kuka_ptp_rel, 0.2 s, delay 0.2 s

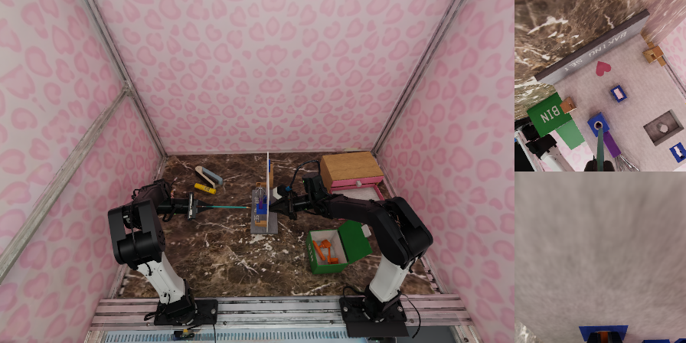R joints 27 104 57 8 -54 -33, 316 10 132, 4 93 -37, 100 -5 -2, 8. L joints 17 105 67 -59 63 -47, 329 249 131, 22 -87 -44, 86 -4 51, 6. Camera -114 59 873, 64 1 -77, -1 -100 -2

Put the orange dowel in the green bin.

R: GRIP(0.0)
L: PTP_REL {A1 0.81, A2 -3.59, A3 1.86, A4 -0.95, A5 -7.33, A6 -0.66}
L: GRIP(0.0)
